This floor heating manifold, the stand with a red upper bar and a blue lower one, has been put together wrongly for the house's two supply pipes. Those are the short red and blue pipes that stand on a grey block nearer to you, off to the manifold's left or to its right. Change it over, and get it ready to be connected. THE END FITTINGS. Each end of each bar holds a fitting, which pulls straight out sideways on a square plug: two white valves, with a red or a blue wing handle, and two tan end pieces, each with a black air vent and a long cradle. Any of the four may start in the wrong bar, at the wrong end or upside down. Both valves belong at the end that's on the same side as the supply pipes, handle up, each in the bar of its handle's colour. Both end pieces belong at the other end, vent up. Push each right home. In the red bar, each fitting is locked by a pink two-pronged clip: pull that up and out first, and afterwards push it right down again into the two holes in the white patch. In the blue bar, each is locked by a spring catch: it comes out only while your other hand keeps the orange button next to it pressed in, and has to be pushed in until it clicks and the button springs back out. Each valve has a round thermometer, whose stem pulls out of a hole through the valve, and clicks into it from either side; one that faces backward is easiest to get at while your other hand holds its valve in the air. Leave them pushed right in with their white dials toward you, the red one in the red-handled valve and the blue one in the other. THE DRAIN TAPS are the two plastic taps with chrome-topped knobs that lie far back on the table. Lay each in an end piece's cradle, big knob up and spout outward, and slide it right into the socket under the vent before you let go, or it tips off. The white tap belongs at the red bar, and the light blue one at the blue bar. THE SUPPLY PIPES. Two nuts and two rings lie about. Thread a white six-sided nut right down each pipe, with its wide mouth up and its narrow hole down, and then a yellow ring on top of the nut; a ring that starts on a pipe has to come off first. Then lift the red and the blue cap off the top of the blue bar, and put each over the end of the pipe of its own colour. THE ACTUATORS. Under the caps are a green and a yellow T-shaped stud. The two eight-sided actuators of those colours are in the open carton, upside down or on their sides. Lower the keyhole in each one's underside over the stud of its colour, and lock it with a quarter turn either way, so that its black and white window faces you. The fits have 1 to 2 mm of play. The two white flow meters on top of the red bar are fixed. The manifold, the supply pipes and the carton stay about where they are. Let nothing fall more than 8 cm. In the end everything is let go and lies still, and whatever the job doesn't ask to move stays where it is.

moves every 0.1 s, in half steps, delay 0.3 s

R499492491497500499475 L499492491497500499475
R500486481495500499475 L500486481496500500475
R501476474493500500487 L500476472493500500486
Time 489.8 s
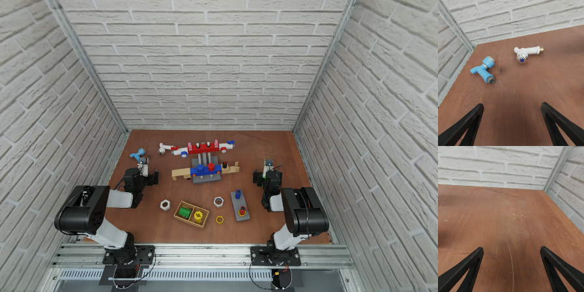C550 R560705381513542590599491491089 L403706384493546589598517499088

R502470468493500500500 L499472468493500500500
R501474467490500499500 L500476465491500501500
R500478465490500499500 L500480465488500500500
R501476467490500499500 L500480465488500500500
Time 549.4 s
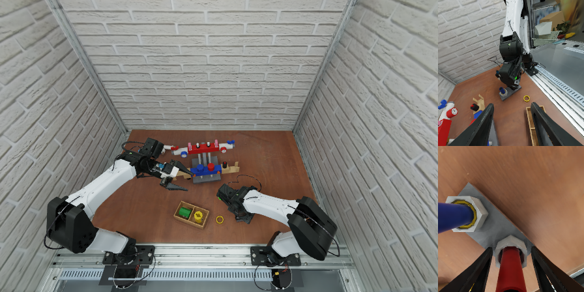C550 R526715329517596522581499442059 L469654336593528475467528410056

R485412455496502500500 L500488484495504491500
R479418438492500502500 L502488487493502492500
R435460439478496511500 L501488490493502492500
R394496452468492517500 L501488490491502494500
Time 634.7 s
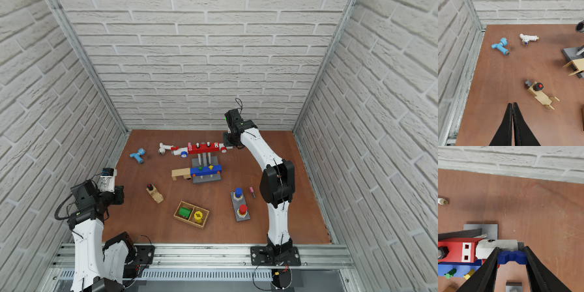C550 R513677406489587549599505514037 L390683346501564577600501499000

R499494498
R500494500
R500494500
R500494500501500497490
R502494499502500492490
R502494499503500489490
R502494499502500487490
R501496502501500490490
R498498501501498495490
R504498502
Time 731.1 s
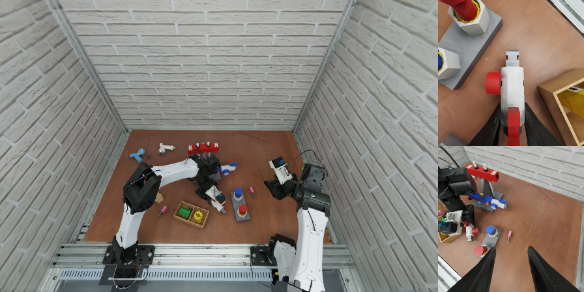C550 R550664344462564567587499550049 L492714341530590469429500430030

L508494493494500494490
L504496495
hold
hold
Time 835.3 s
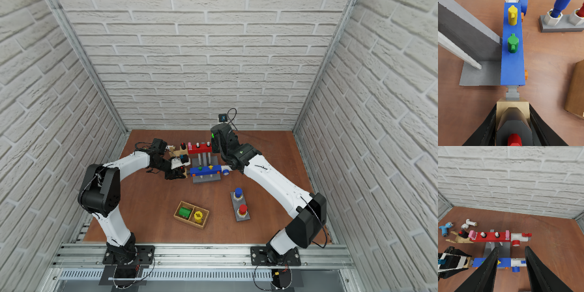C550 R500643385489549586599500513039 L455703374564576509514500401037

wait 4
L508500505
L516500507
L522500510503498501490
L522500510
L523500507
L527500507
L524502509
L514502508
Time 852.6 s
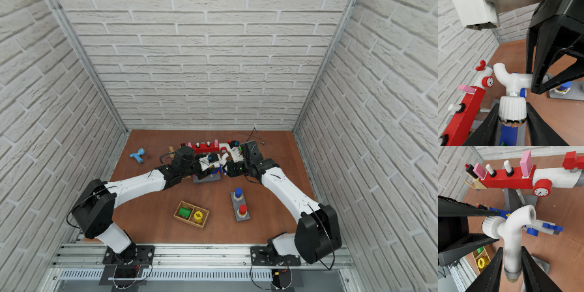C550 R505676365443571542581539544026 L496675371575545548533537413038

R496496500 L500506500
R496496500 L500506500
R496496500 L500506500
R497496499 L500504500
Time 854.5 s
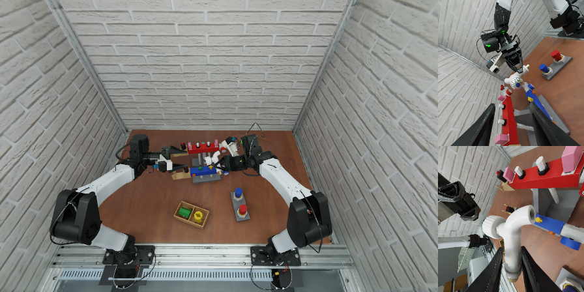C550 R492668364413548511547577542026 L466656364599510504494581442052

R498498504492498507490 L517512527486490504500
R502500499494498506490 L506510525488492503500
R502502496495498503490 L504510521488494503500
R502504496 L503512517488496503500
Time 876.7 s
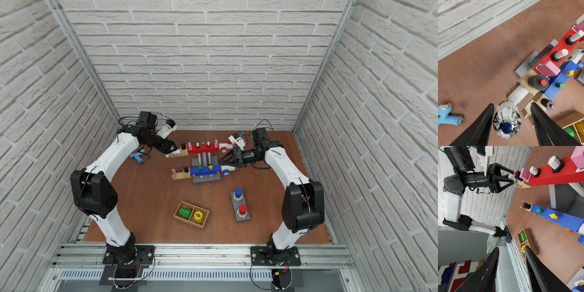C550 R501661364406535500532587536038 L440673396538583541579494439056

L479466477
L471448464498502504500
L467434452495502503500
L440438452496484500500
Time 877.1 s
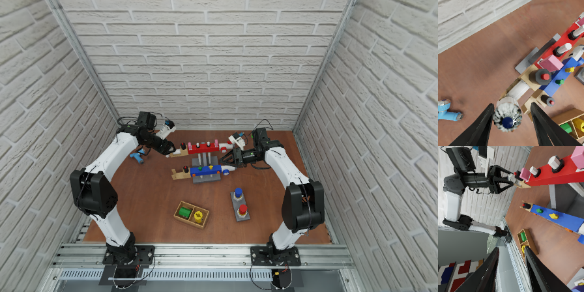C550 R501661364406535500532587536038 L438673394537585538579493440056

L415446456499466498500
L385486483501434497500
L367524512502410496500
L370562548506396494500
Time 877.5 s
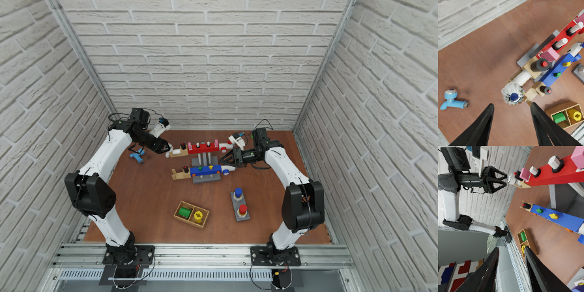C550 R501661364406535500532587536038 L430667390534586538583492445056

L377576575510390494500
L384578582517388494500
L387582587519388493500
L386598578519388493500
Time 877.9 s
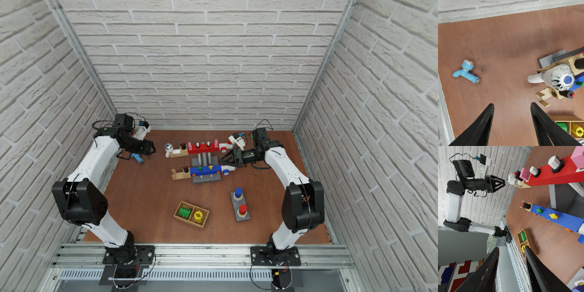C550 R501661364406535500532587536038 L410676391515588544599489487056

L384604570519388493500
L394596557520398495500
L404584551520408495500
L434566530512436497500
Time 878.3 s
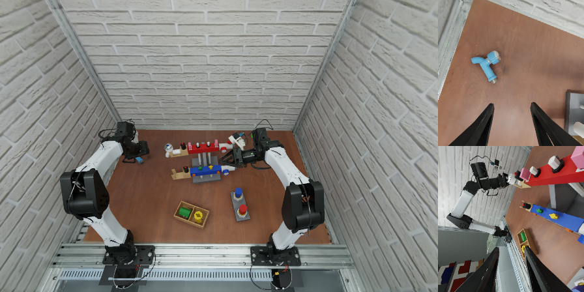C550 R501661364406535500532587536038 L394693400493587548592487537056

L458558511503460498500
L476532503501478502500
L485514502502486503500
L488502500503490505500
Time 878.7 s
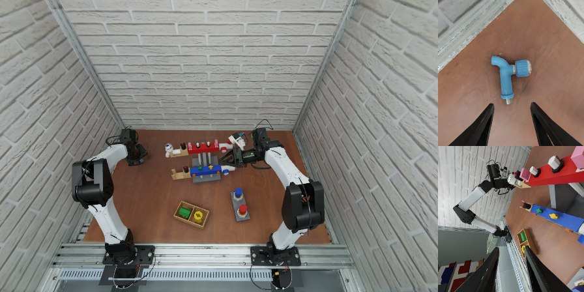C550 R501661364406535500532587536038 L384708405480587545574483565056

L489500502505492504500
L489500502503492505500
L489500502503494505500
L492502498502494503500
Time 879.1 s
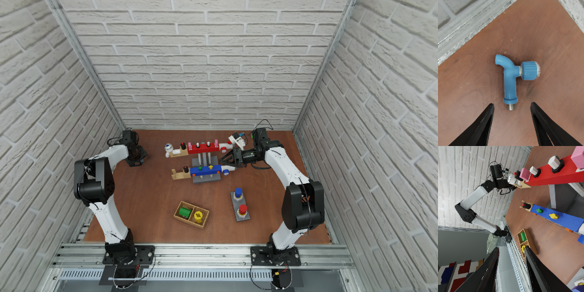C550 R501661364406535500532587536038 L383710405479588544572483568056

L496504498
L498504497
hold
hold
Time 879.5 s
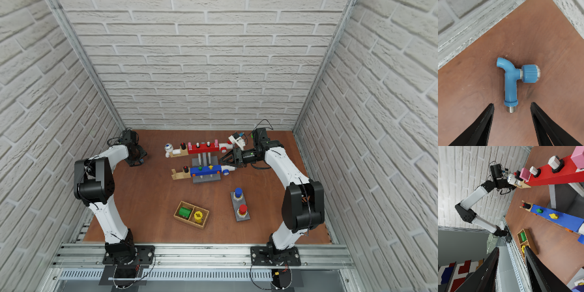C550 R501661364406535500532587536038 L382710405477587544570483569056

hold
hold
L502500499500502500479
L502498499500502500479
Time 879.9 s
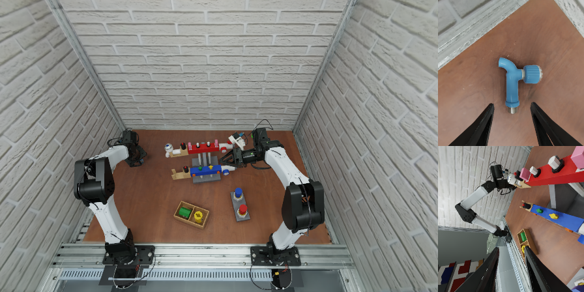C550 R501661364406535500532587536038 L382710405476586544570484570056

L503498501500502500488
L501496502
L501496502
hold
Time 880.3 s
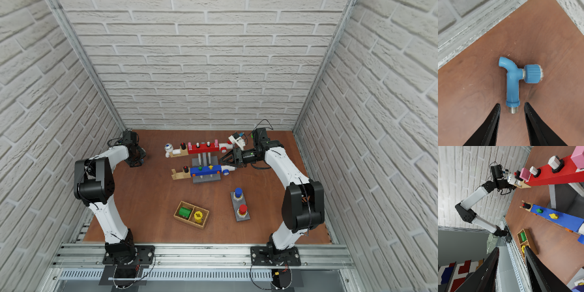C550 R501661364406535500532587536038 L382710404476587544570484570035

L498506508
L495514515503500501500
L493520519
L492526521504498500500
L492522514
L494512509502498499500
L494514509
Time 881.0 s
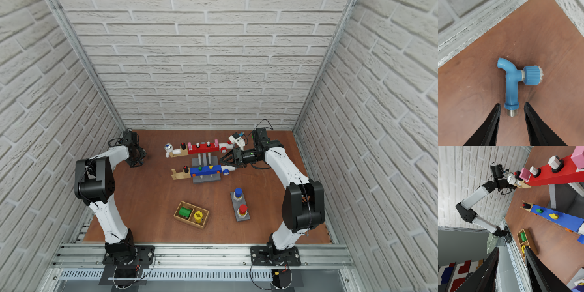C550 R501661364406535500532587536038 L382712406476586545570483570035

L492520510
L491526512
L489528516
L490524518
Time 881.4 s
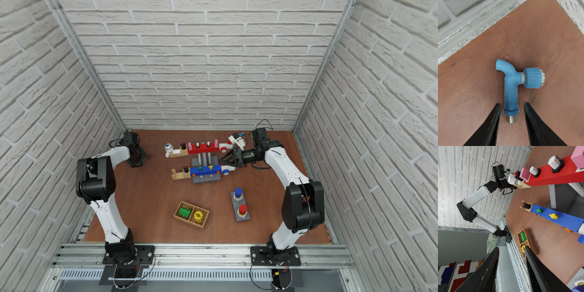C550 R501661364406535500532587536038 L381713407476586546570483570035

L489518521
L493508519
L493502516503502501500
L497498514
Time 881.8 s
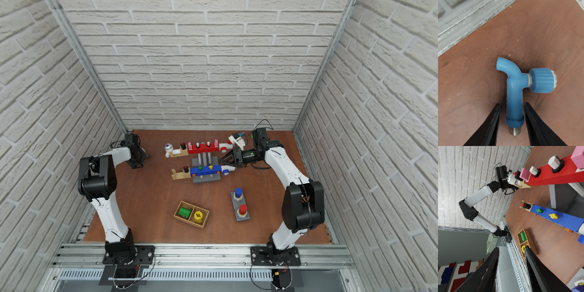C550 R501661364406535500532587536038 L380718407476587543569484571035

L496498512
L496498512
L496498512
L496498512
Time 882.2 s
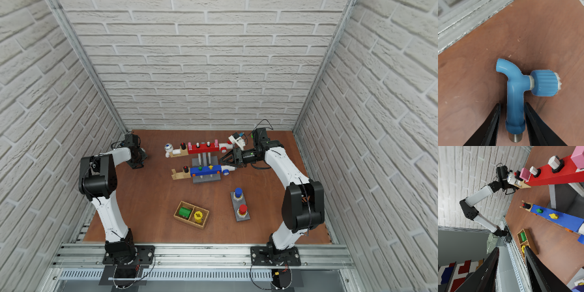C550 R501661364406535500532587536038 L380719408476587544569484571035

L496500509
L499502505
L501504502
hold
hold
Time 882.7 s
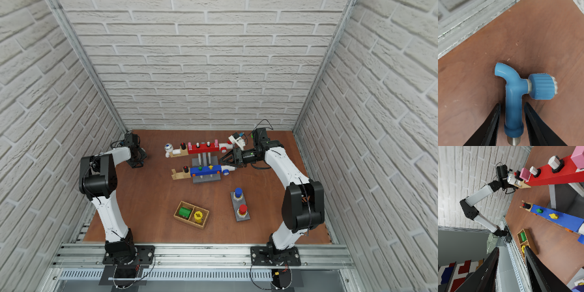C550 R501661364406535500532587536038 L379718409475586544569484570035

hold
hold
R480494510502504487525 L500500500500498500464
R460490519503510477525 L500500500500498500464
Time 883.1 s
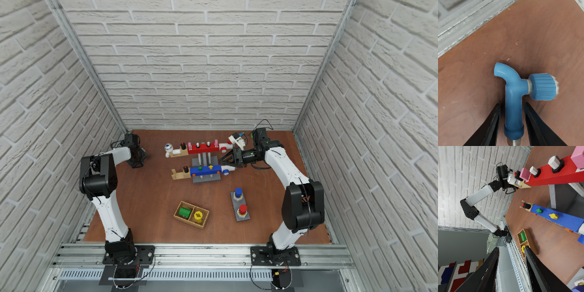C550 R501661364406535500532587536038 L380719409476586545570483570035

R426476540506524459513 L500500500499498498476
R398470555510538447500 L499500498499498498476
R389466565514550445500 L501500497499498498476
R397472569515560447500
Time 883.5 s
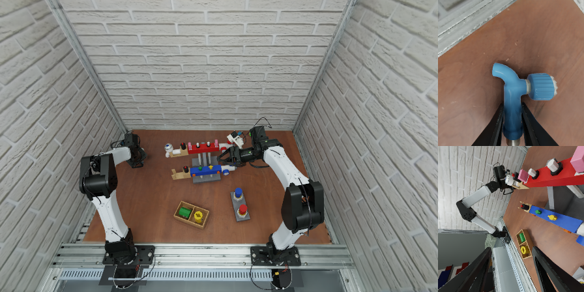C550 R496659365410543502541584536063 L380719409476586545570483570024

R410482564514562454500 L500484493
R418488554516558460500 L503466489495500499490
R430510542512540474500 L525446468498500492490
R437526536508524486500 L545424451504500484490
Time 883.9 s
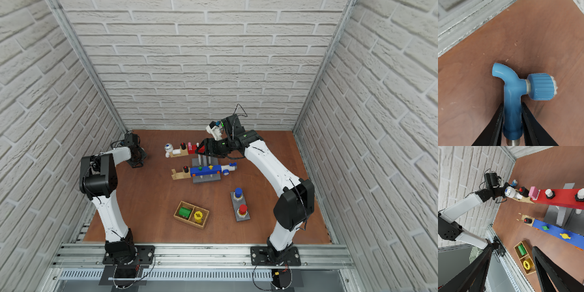C550 R474651371424562521565567537063 L380719409476586545570483570024

R452540525501508495500 L578402427514502473490
R452532517501498502500 L603388412521502466490
R465510512503498505500 L620390404526504461490
R475490508507498508500 L625402401525504459490
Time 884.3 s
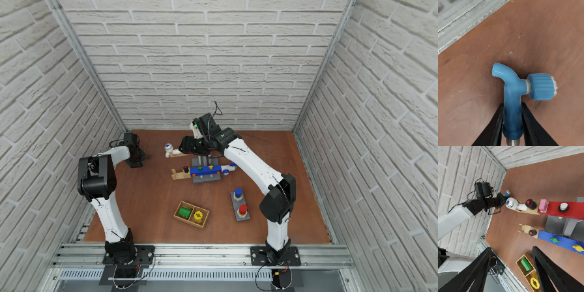C550 R461654374434569530575559531063 L383714403481589542568481571024

R481480507508500509500 L616416395523502460490
R484478505507500508500 L611424391521502462490
R486482504506500506500 L610428392522500463490
R488484503506500506500 L610428396523500465490
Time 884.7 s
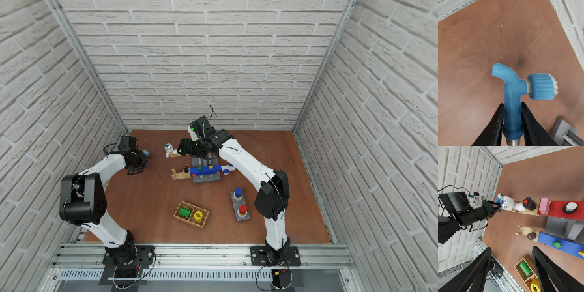C550 R459658375434569529575558531063 L400698387497585552564462566024

R488484503506500506500 L613428413530496468490
R492490502 L615428428531490470490
R497494502 L618422466538482474490
L610414501545472478490
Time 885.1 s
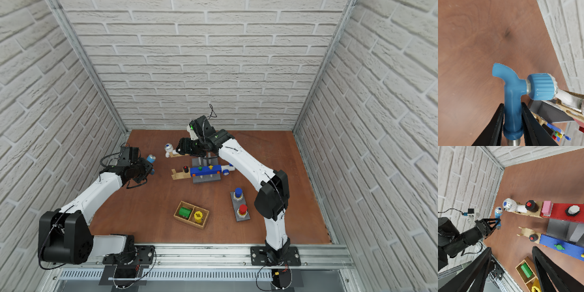C550 R458657375432567530574559532063 L418687370512578562559444559024

L598416530550464482490
L586410549552460482490
L574424544541472487490
L564436532530488491490
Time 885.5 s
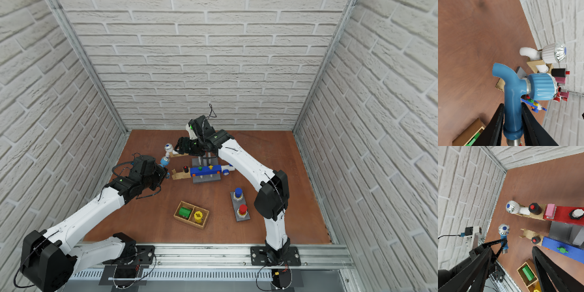C550 R457656376432566531573560533063 L441679363519567572553432550024

L535448519521492492490
L514458512516494492490
L502464511515494493490
L499466510515494493490
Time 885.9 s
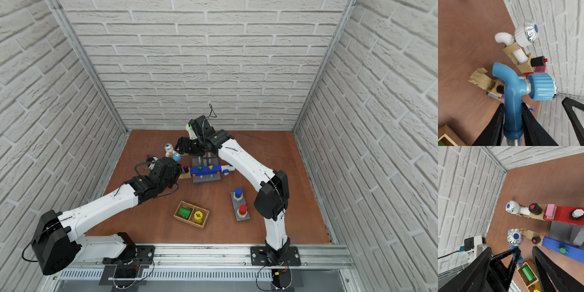C550 R457656376432566531573560533063 L453675367516559579550426545024

L501468509515496493490
L501468509513496494490
L500472507511496495490
L499478503510498497490
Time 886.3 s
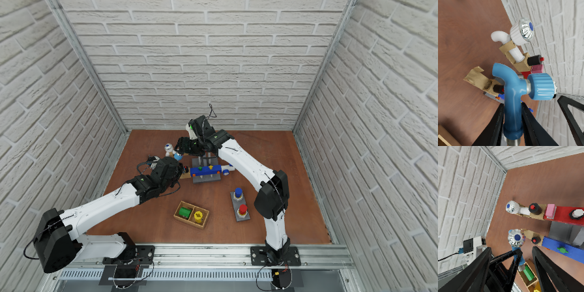C550 R457656376432566531573560533063 L454674367516558580549425545024

L498482501507498496490
L499486498
L501496497
L501504497
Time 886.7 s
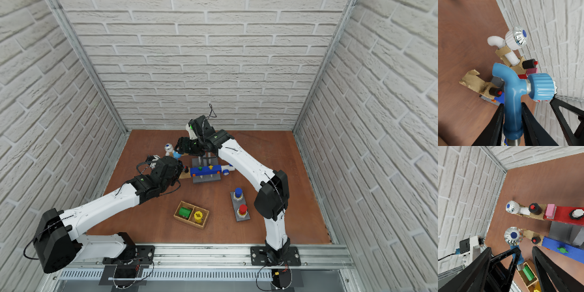C550 R457656376432566531573560533063 L453671369515554583547422542024

L501506497
L501506497
L501506497
L501506497
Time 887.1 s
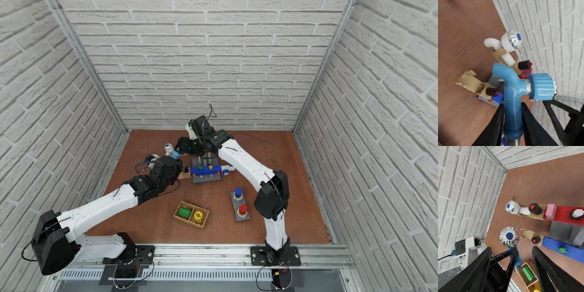C550 R457656376432566531573560533063 L453670369515552584545421541024

L499506498
L499506498
L500506500
L500506500
R496504498505502485500 L499506498
R492508498510504470500 L499506498
R476518507511504472500 L499506498
R467540522509502480500 L500506500
R466564530500502488500 L500506500
R461564533498500497500 L500506500
R469542526500498500500 L502506499
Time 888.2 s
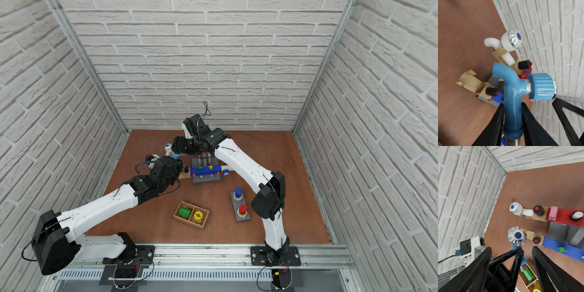C550 R453653374436568536577553536063 L453670369515552584545421541024

R476520519501498502500 L502506499
R482510513 L502504499
R486510511 L500504500
R486510511 L499504498
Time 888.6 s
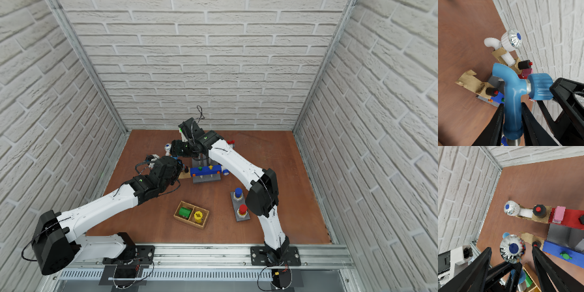C550 R451660377439571534579551535063 L453670369515552584545421541024

R486510511 L500504500
R486510511
R486510511
R487510510
R491508508
R495504503
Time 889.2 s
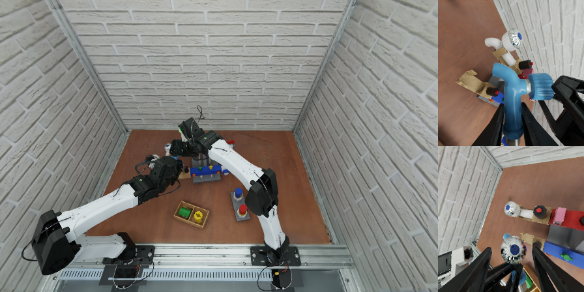C550 R450660377438571534578551535063 L453670368515553584546421542024

R497498502
R498496501
hold
hold
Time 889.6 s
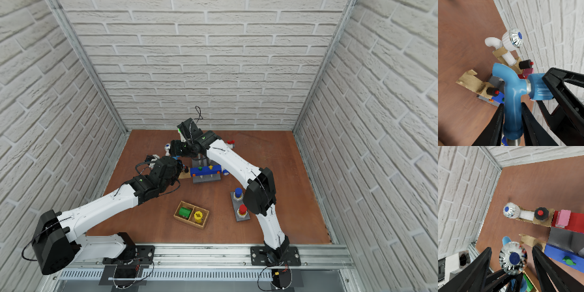C550 R449662378438571534579551535063 L453670368515553583546421542024

hold
hold
R499500498500500500460
R501500497500500500460
R502500499500500500460
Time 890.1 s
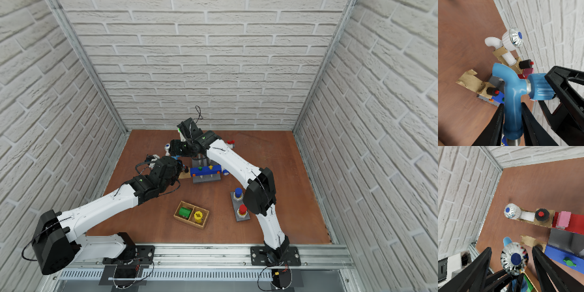C550 R449662379438571535578551535063 L453670368515553583546421542024

R497498495498498501462
R497498495498498501462
R497498495498498501462
R497498495
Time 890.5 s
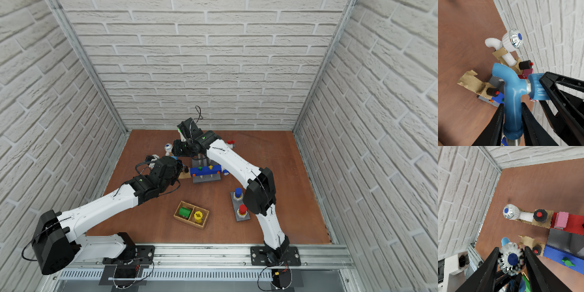C550 R449662379439571535579550535038 L453670368515553584546421542024

R497498495
R498498497
R498498497
R498498497
R498498497
R498498497
R498498497
R498498497
R498498497
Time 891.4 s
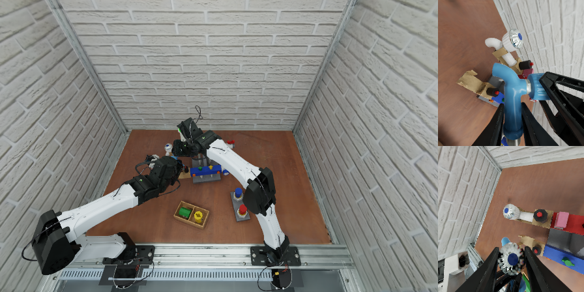C550 R449662379439571535579550535038 L453670368515553584546421542024

R498498497
R498498497
R498498497
R498498497 L500500500498500501515
R498498497 L500500500498500501515
R498498497 L500500500498500501514
R506500506
R512502516504508495490 L497496499
R515504517504510495490 L497496499
R513502518504508495490 L498494501
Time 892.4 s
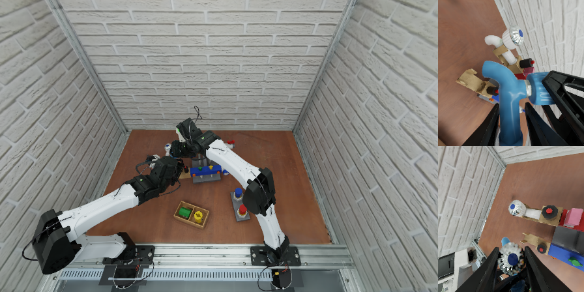C550 R447661376436570531576553537038 L454671368516554583546422542038

R511502514505508497490 L497494502
R508502509503506498490 L491486485
R506502506 L485480464499496503500
R502502503 L472468438499494505500
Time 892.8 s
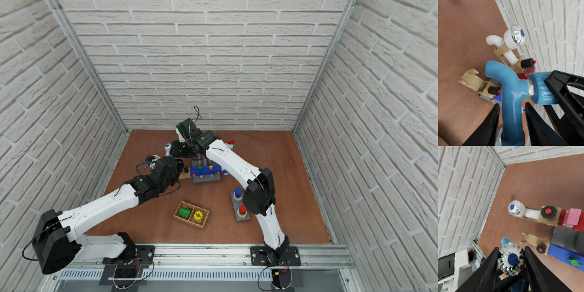C550 R448661377437571532577552537038 L454671368516554582547422542038

L461456423499492505500
L430440416495490508500
L407430416492492510500
R500496500 L401432422492494510500
